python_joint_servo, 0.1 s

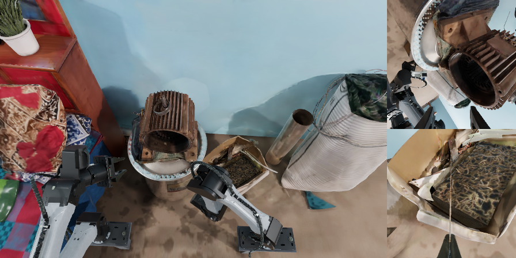R joints 60 150 36 39 48 73, 235 -152 229, 73 -22 -65, -32 -95 -4, 2. L joints 0 39 41 -51 31 -99, 200 224 596, 57 -51 -65, 80 15 58, 41. Camera -119 -26 1373, 52 0 -85, 3 -100 1
right.servo_j([1.043, 2.617, 0.633, 0.685, 0.837, 1.272])
right.gripper.move(0.002)
left.servo_j([0.009, 0.674, 0.717, -0.899, 0.538, -1.735])
left.gripper.move(0.041)

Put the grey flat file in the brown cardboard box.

right.servo_j([1.037, 2.656, 0.636, 0.665, 0.845, 1.273])
right.gripper.move(0.000)
left.gripper.move(0.042)
